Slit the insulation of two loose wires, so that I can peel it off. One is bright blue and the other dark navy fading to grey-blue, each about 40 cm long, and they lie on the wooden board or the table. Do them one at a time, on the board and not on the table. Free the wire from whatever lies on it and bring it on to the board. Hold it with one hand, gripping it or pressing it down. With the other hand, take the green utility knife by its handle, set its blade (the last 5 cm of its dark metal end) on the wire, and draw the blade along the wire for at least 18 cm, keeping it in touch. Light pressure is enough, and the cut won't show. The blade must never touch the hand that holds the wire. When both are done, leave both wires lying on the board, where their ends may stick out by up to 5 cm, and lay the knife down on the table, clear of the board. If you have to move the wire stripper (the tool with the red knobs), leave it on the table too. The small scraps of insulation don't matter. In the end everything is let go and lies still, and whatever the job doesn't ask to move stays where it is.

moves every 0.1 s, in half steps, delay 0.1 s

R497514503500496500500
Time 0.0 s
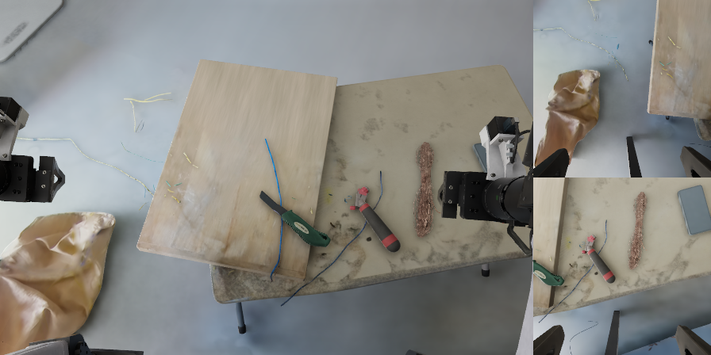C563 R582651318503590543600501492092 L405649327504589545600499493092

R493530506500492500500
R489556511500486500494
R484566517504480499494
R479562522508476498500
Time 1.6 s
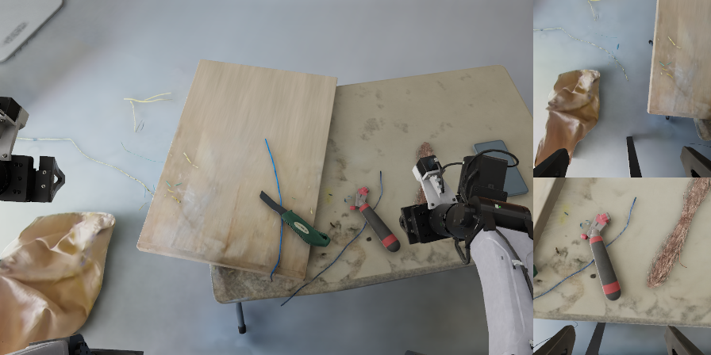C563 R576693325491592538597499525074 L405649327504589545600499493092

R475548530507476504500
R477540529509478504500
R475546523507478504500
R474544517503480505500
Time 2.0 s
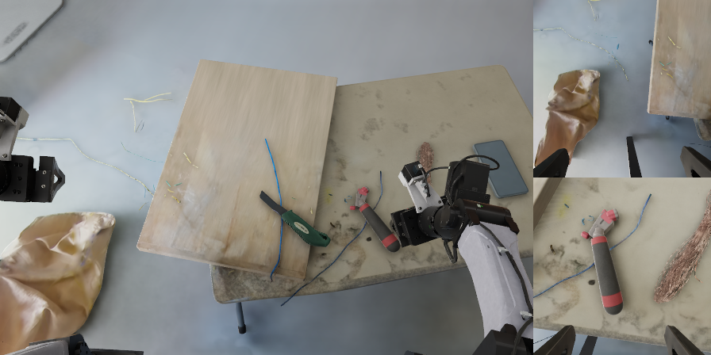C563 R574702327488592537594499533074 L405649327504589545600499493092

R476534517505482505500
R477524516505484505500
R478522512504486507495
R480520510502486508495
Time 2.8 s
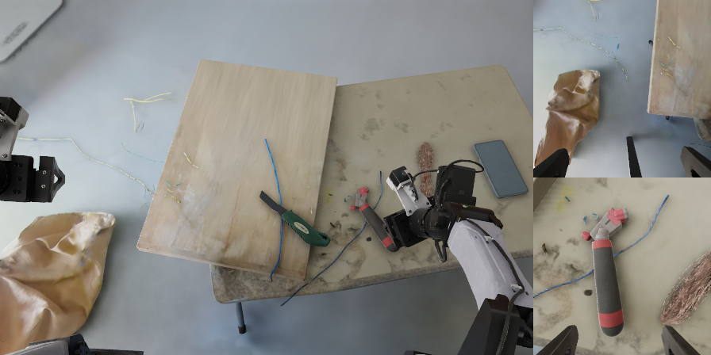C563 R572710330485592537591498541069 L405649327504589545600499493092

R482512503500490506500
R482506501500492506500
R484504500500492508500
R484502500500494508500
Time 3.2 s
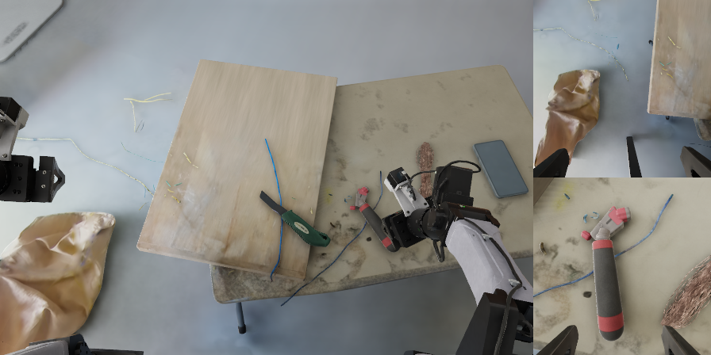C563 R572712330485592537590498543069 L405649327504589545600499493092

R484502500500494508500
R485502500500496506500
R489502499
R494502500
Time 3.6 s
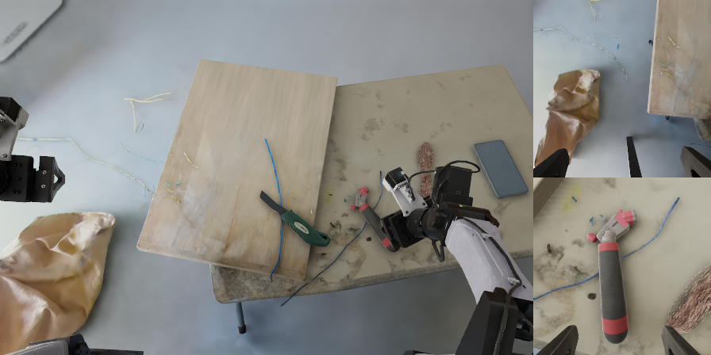C563 R571712330482591537590500544069 L405649327504589545600499493092

hold
hold
hold
hold
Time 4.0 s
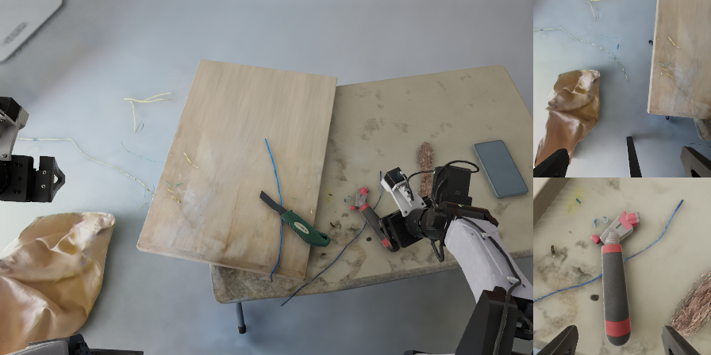C563 R570712331480591536589501545069 L405649327504589545600499493092

R495510505499498498500
R489518513
R481536528499496498500
R480546534501496498500
R488536534
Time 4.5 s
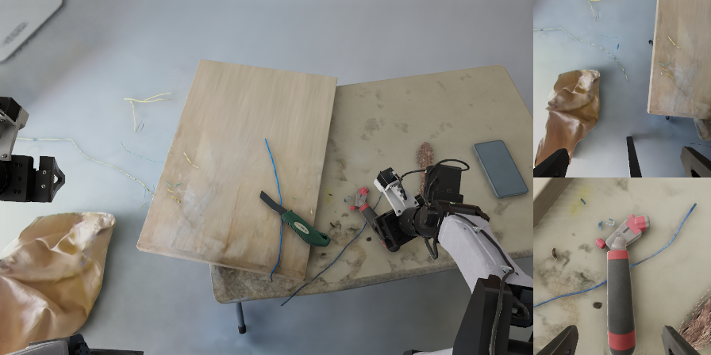C563 R567716332479591534587502549069 L405649327504589545600499493092

R498532530506504498500
R502528524506506498500
R503530518504506499500
R503522510
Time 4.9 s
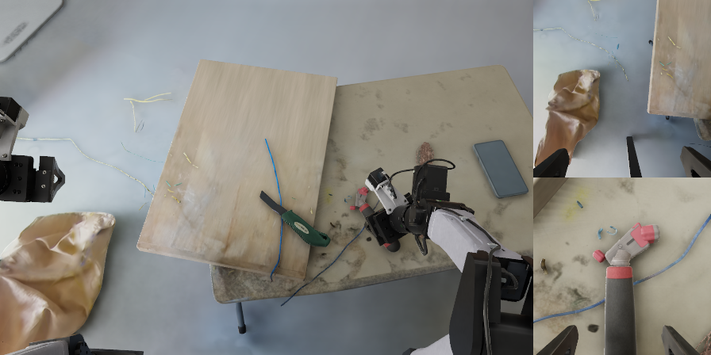C563 R565722336478591535586502551069 L405649327504589545600499493092

R505516509501506498500
R506514507501506498500
R505520505499506498500
R506522500499506498500
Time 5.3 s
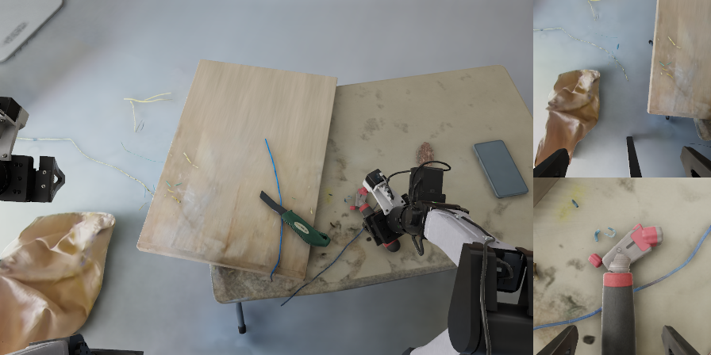C563 R565725337478591536586501551069 L405649327504589545600499493092

R506518500499506498500
R507516502499506498500
R505516505499506498500
R507512502499506498500
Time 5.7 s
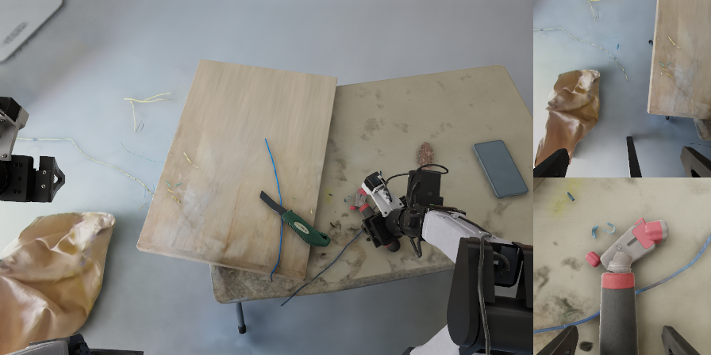C563 R564728337478591536586501551069 L405649327504589545600499493092

R506508500499506498500
R506504500499506498500
R506504500499506498500
R506504498498506499500
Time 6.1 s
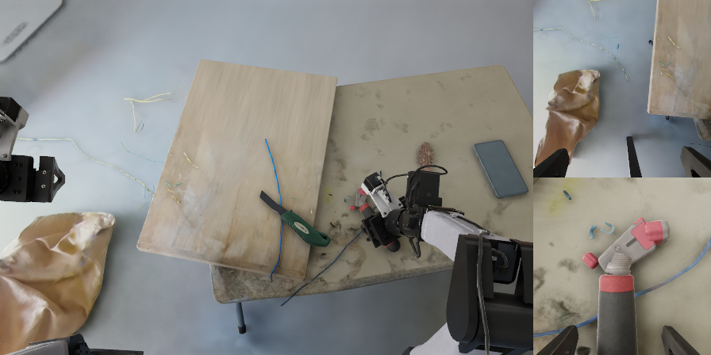C563 R564729337478591536586501551069 L405649327504589545600499493092

R506504498498506499500
R506504498498506499500
R506504498
R506502498
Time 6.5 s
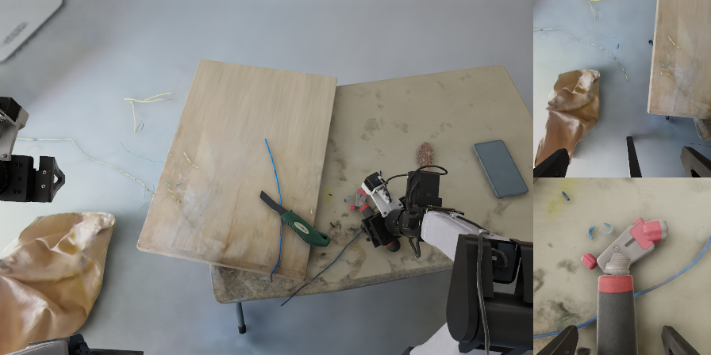C563 R564729337478591536587501550069 L405649327504589545600499493092

R506502498
R504500499
hold
hold
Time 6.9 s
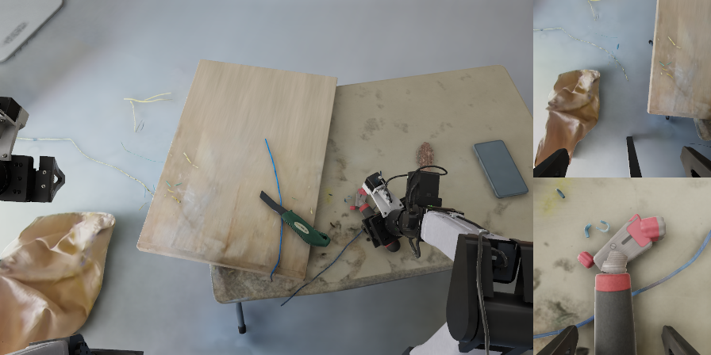C563 R565729337479591536587501549069 L405649327504589545600499493092

hold
hold
R500500500500500500460
R500500500500500500460
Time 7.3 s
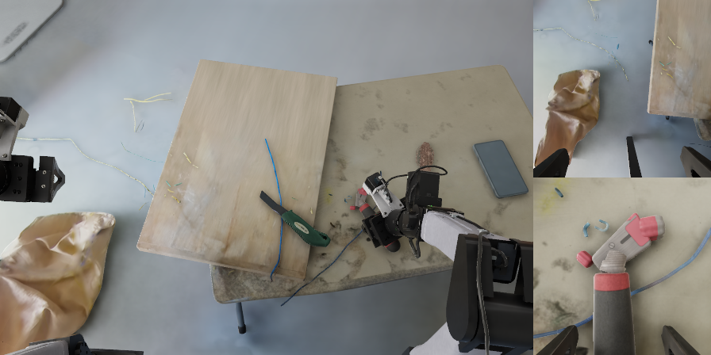C563 R565729337479591536588501548059 L405649327504589545600499493092

R500500500500500500460
R502498501500500500469
R502498501500500500471
R502500501500500500471
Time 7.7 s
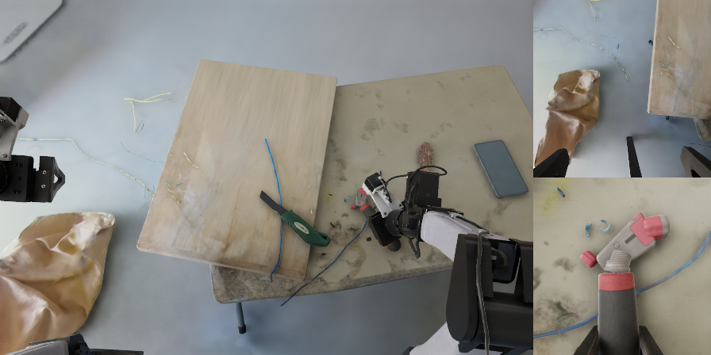C563 R565729337479591536587501549030 L405649327504589545600499493092

R501498502500500500471
R501484502
R501468502
R502428501
R503386503
R521366509504496499490
R540364516508494500490
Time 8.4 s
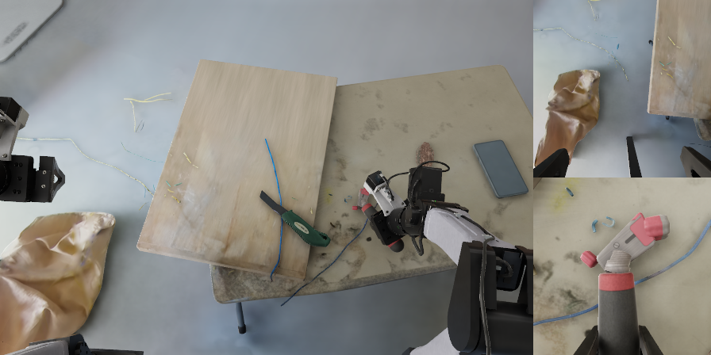C563 R565723336480592533587502548030 L405649327504589545600499493092

R562408508504490501490
R575448494501486504490
R571468494500480506490
R566476501502476508490
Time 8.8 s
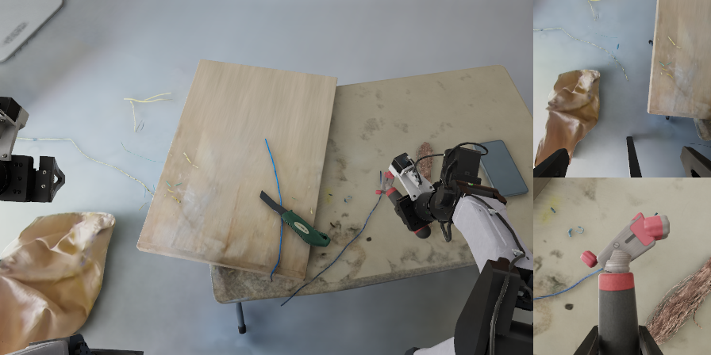C563 R578711338483592535588498547030 L405649327504589545600499493092

R565478510504474507490
R565478512505474509490
R540476510506476509490
R540476510506476509490
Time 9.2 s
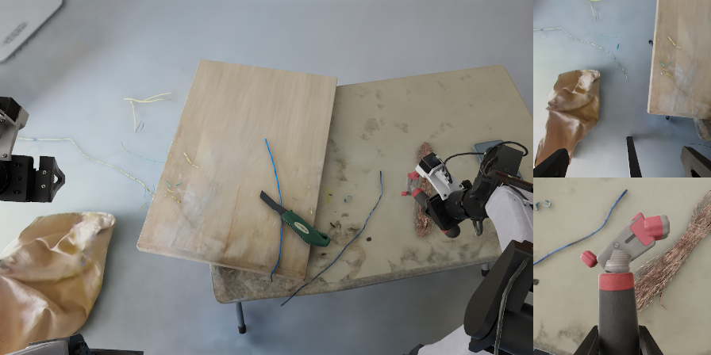C563 R593711339482593532586499552030 L405649327504589545600499493092

R543478507507476511490
R559478513507478511490
R546478508506482509490
R543478507506482509490
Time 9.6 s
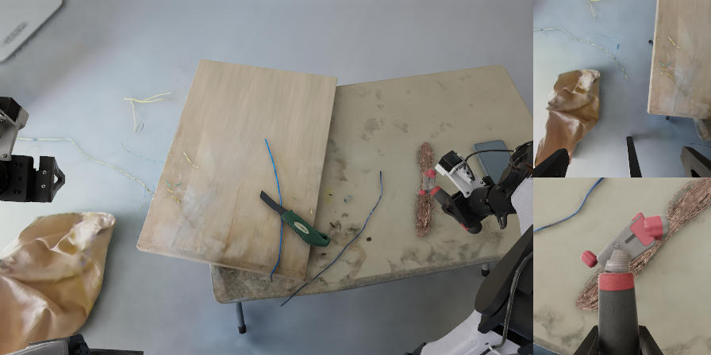C563 R604711340480593532582498557030 L405649327504589545600499493092

R543476507505480511490
R556478510506478513490
R543480505506482513490
R541482499506482513490
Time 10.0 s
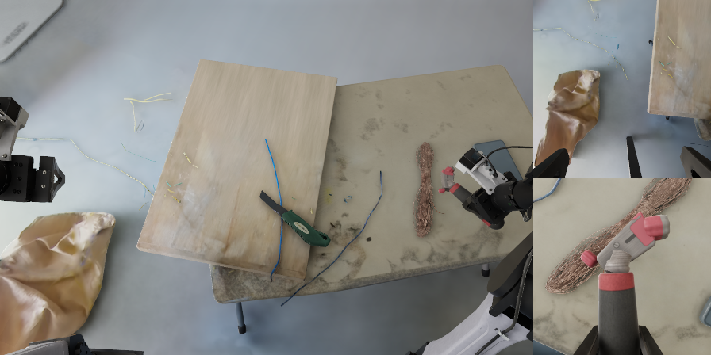C563 R616711342479593531579498561030 L405649327504589545600499493092

R537484500504480514490
R547486506504480514490
R540512504506484513490
R526534495504486515490
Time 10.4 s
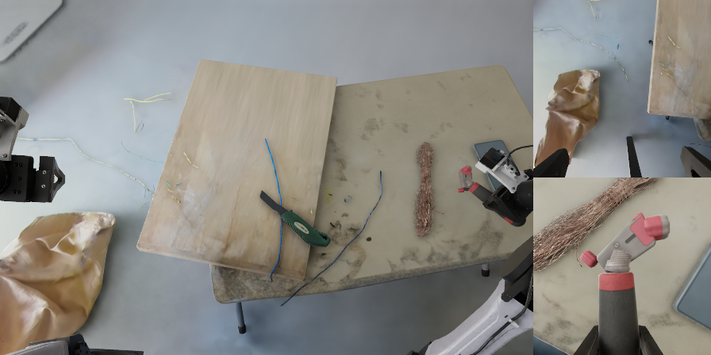C563 R627712343478593529575497566030 L405649327504589545600499493092

R502534493502488516490
R490534503506490513490
R488524509509492510490
R489522513511494510490
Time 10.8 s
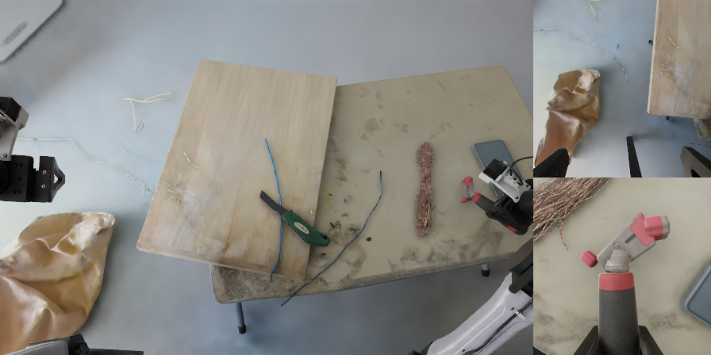C563 R631721341475593526573501568030 L405649327504589545600499493092

R486528510509496510490
R483530507507496512490
R483524507509496512490
R486516508509496510490
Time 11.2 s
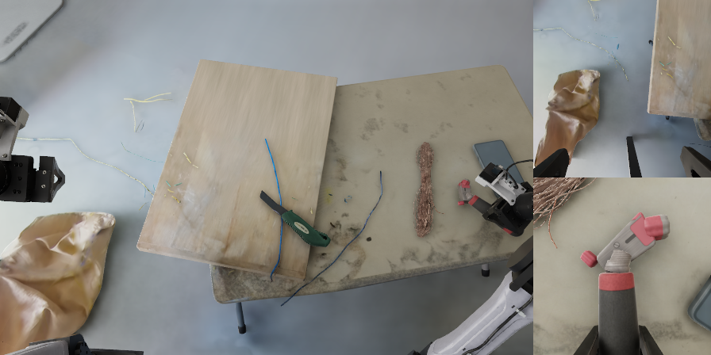C563 R631725341475593526573501569030 L405649327504589545600499493092

R486514508509496510490
R486510508509496510490
R485512506509496510490
R483512505507498512490
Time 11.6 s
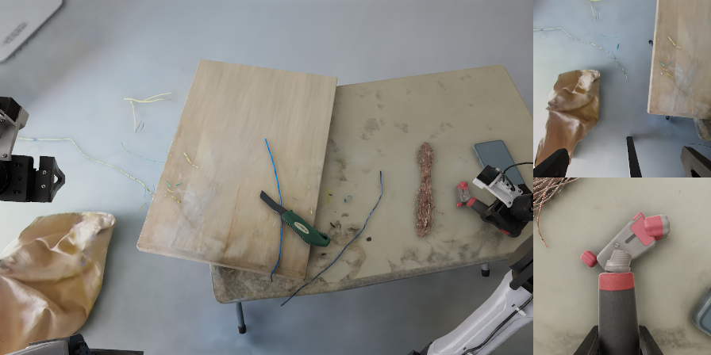C563 R631728342475593526572500569030 L405649327504589545600499493092

R483510505507498511490
R483508505507498511490
R483508505507496511490
R485506504505496509490
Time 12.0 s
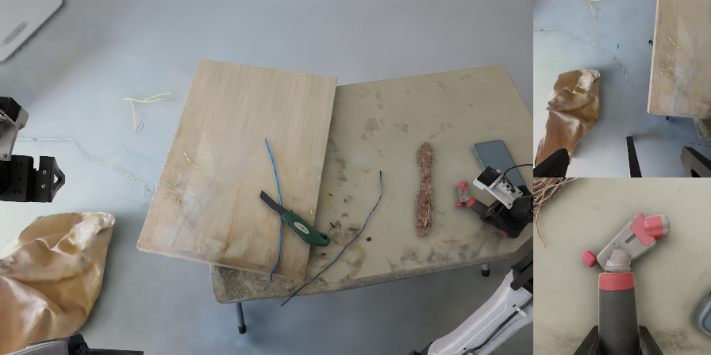C563 R631729342474592528573500569030 L405649327504589545600499493092

R486506504505496509490
R485506504505498509490
R486504504505498509490
R486504504502498508490
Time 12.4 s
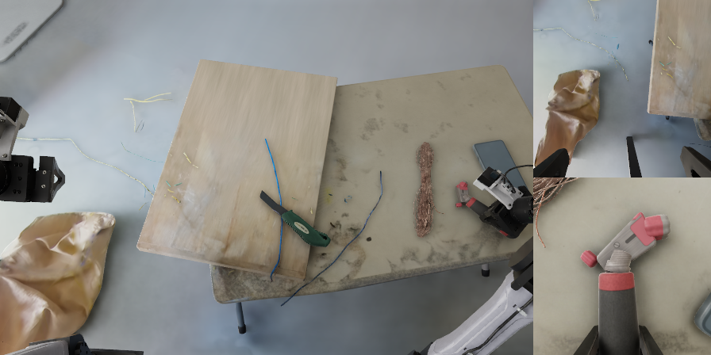C563 R631729342473592529572500569030 L405649327504589545600499493092

R488502501502498506490
R490502501
R490500501
R490500501
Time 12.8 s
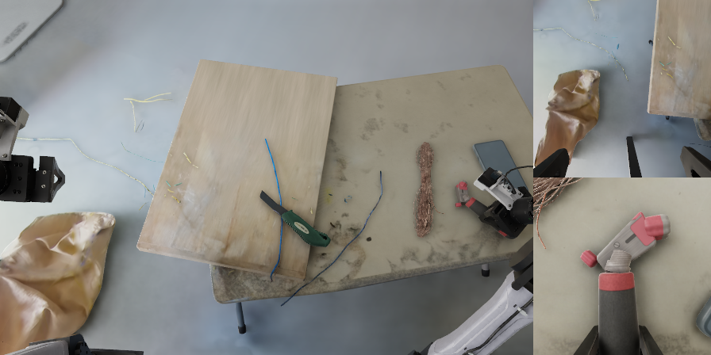C563 R631730342472591530572500569030 L405649327504589545600499493092

R492500500
R492500500
R492500500
R492500500
R492500500
R492500500
R492500500
R492496500499500502514
R494492500499500502505
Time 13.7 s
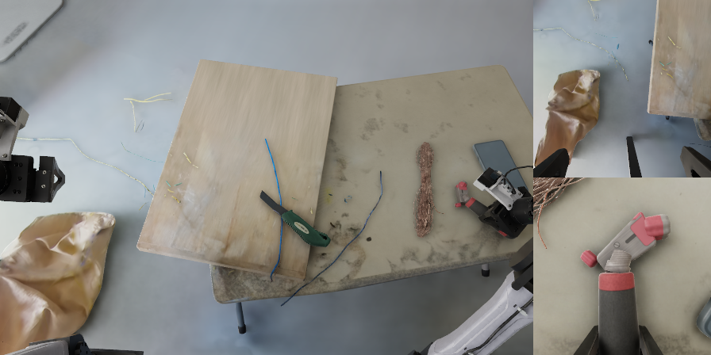C563 R631730342472591530572500569030 L405649327504589545600499493092

R494492500499500502523
R506494492495502497516
R517496487495504495510
R521498486494504493500
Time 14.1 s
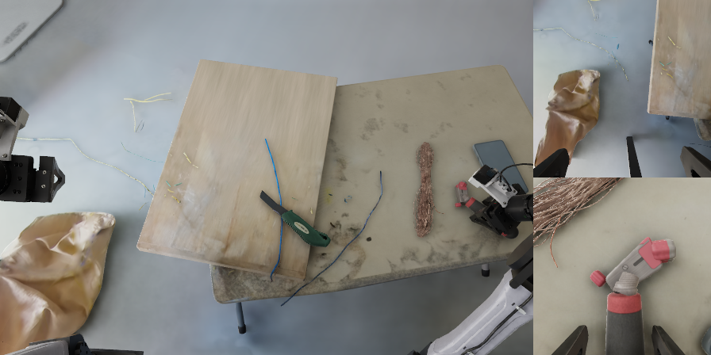C563 R627729344467589531571501571053 L405649327504589545600499493092

R523498484494504491500
R524498483494504491500
R523482484494504491500
R519468487494502491500
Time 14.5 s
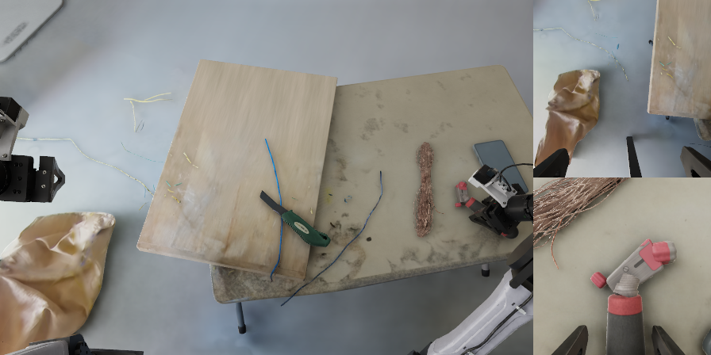C563 R627729344466589531570502571053 L405649327504589545600499493092

R518428491495502491500
R522390496497502490500
R504372499501504489500
R482366494506504490500
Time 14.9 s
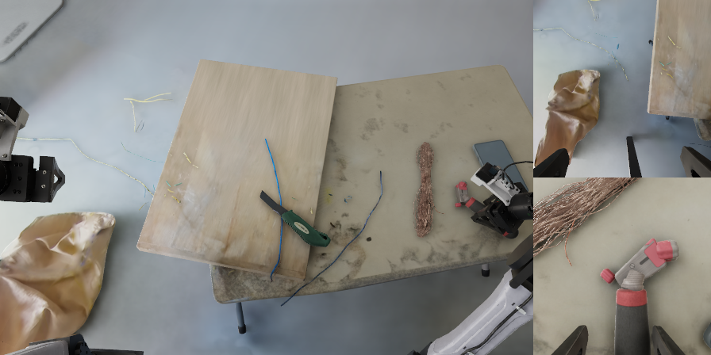C563 R627724343465589528570505571053 L405649327504589545600499493092

R449394489507504494500
R426430487506504500500
R413462490505504505500
R418474501511506503500
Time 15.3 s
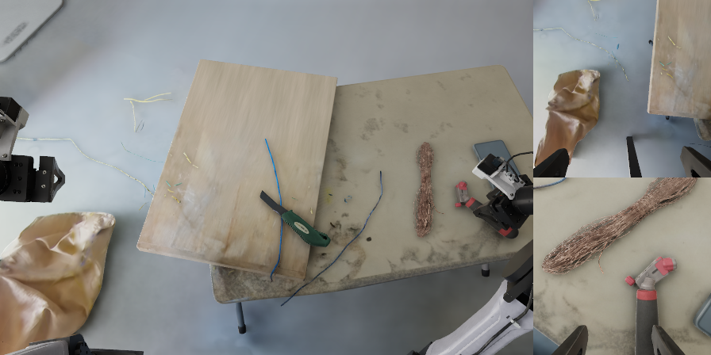C563 R618712340465589528570505571053 L405649327504589545600499493092

R426470511518508499500
R431462520524508496500
R462458529525508493500
R461462531526508495500
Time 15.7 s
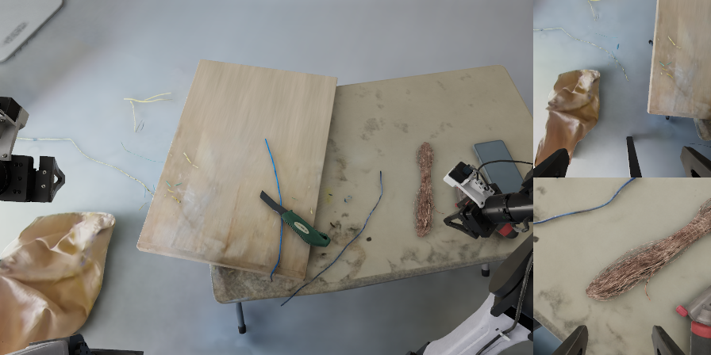C563 R602713336460587527569510572053 L405649327504589545600499493092

R453466527524510498500
R433470520523508500500
R453464527522508498500
R456462530524508498500
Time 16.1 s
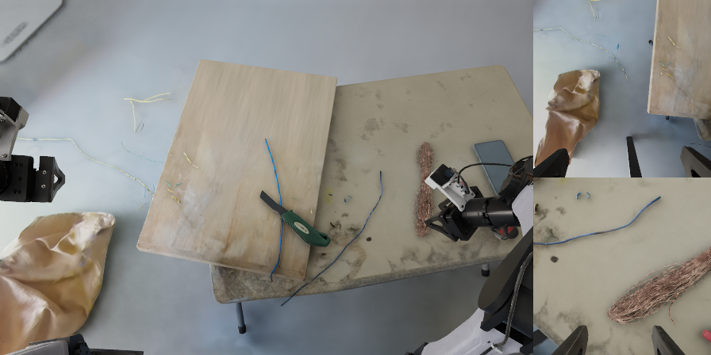C563 R591713335458586530569509572053 L405649327504589545600499493092

R452466529524510498500
R431468522525510500500
R450466528524508498500
R452464531527510499500
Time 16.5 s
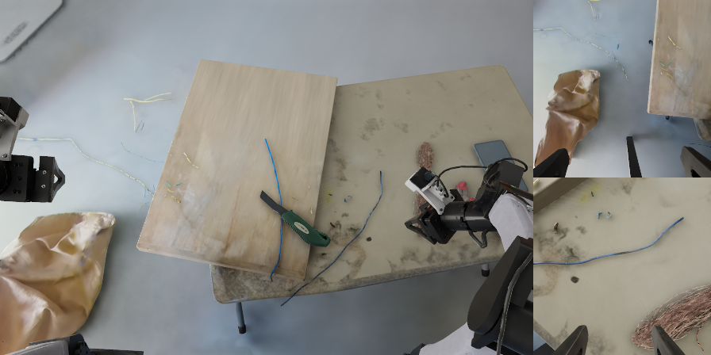C563 R580712333456584532569509572053 L405649327504589545600499493092

R451464534527510501500
R435466528526510503500
R451464532525508502500
R451462534528510503500
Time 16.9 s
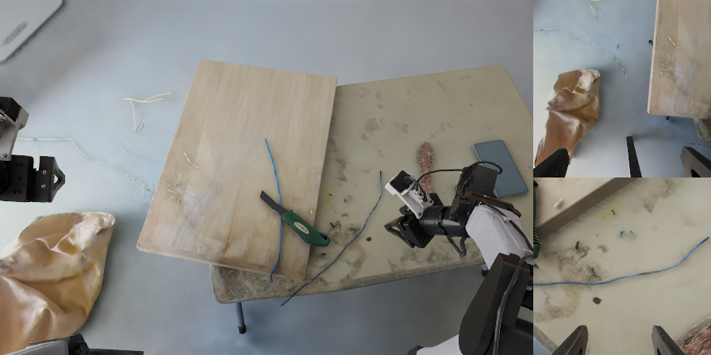C563 R569713332454582534569509572053 L405649327504589545600499493092

R447464535528510503500
R429464529528510505500
R449462534528508503500
R452460538528512503500
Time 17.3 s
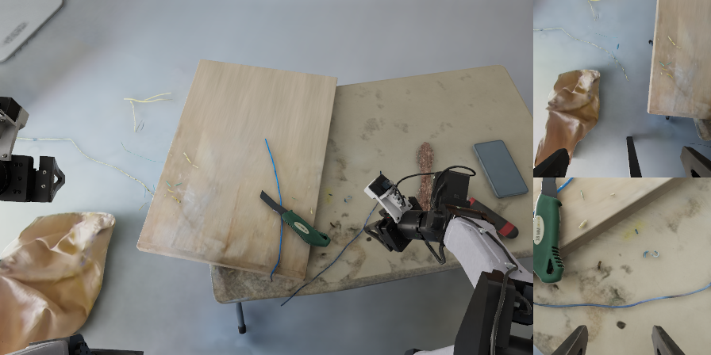C563 R557713331452580536569509572053 L405649327504589545600499493092

R449460541528514503500
R430462533530512502500
R454462537527512501500
R459460542530516502500
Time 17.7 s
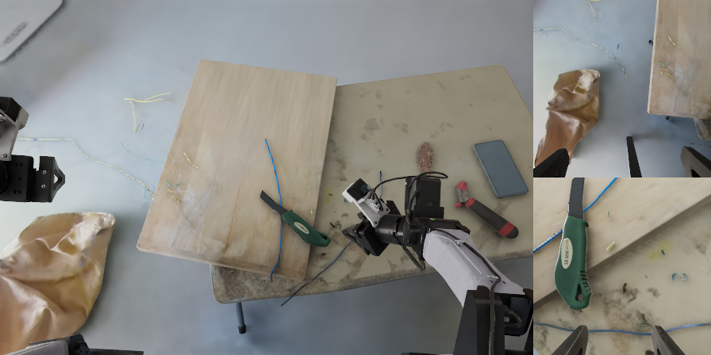C563 R545713329449577538568510573053 L405649327504589545600499493092

R452460546532516502500
R434460538532516504500
R451456542530514504500
R461452550532518504500
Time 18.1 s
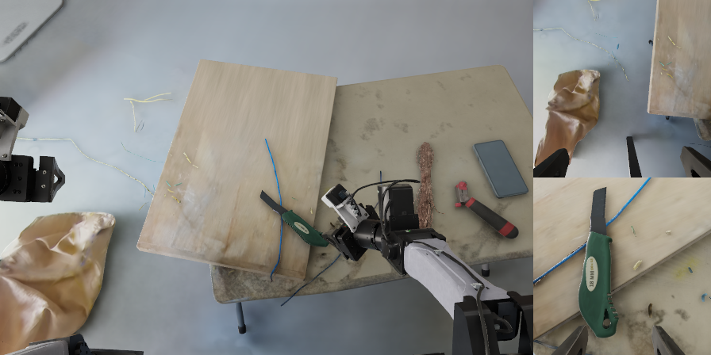C563 R534714327447576539567509574053 L405649327504589545600499493092

R466450552533518506500
R463452547533516506500
R464452543531516506500
R473452547531516506500
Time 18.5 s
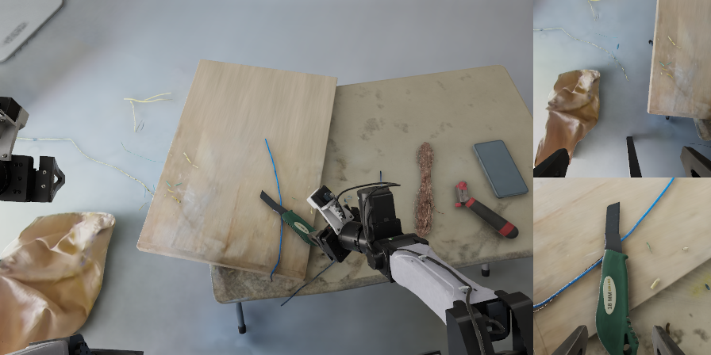C563 R527714328447574542568508573053 L405649327504589545600499493092

R479452547528516505500
R483454546528514505500
R485456543526514505500
R487458543526514505500
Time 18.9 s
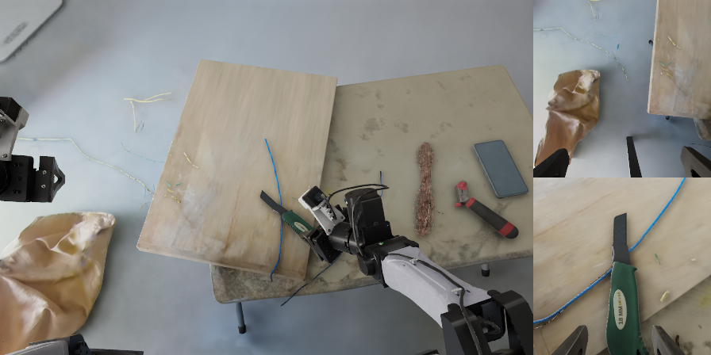C563 R523713328447572544569507572053 L405649327504589545600499493092

R486460541524514506500
R486462539524512506500
R490462540524512506500
R496464540522512505500
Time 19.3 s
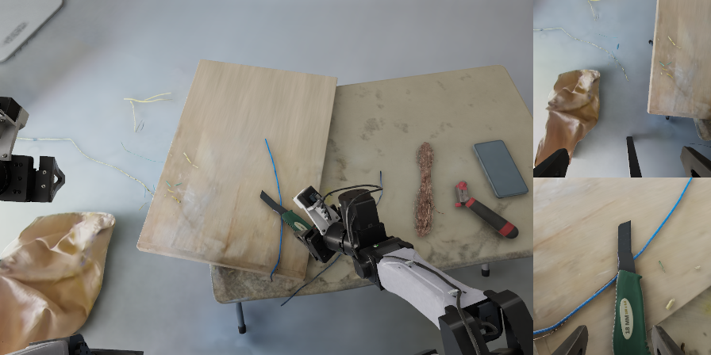C563 R520712328447571546569506572053 L405649327504589545600499493092

R500464539522512505500
R500464539522512505500
R500464539522512505500
R500464539522510505500
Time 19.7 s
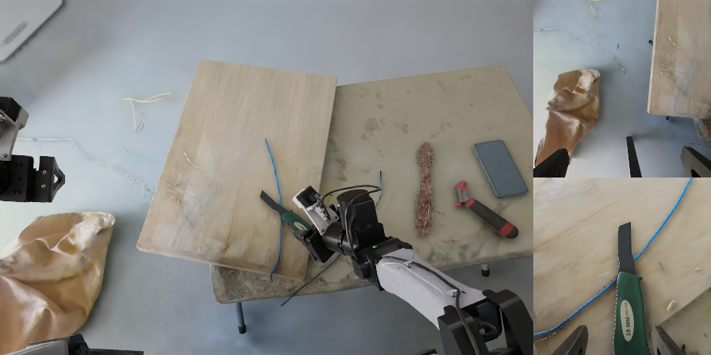C563 R520712329447571547570506571053 L405649327504589545600499493092

R499466535520508505500
R497470528518506504500
R497474521514504505500
R497480513511502503500
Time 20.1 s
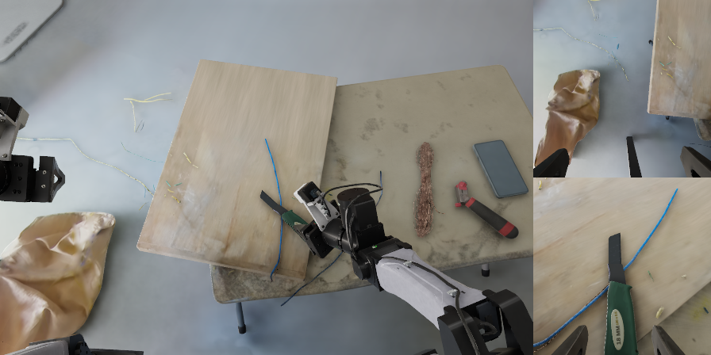C563 R521710332449568552573502569053 L405649327504589545600499493092

R498486507507500502500
R499490502
R499492502
R500494500
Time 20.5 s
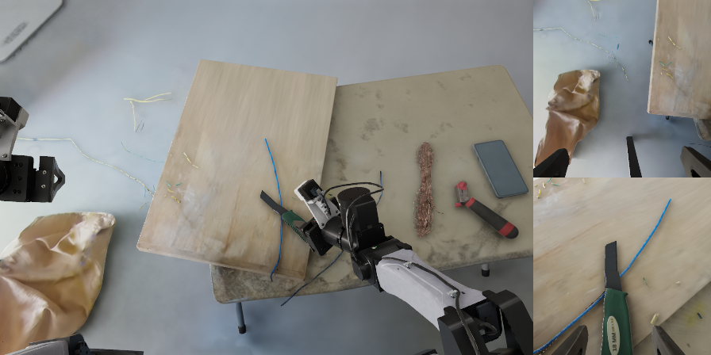C563 R520709333448566555573501568053 L405649327504589545600499493092

hold
hold
hold
hold
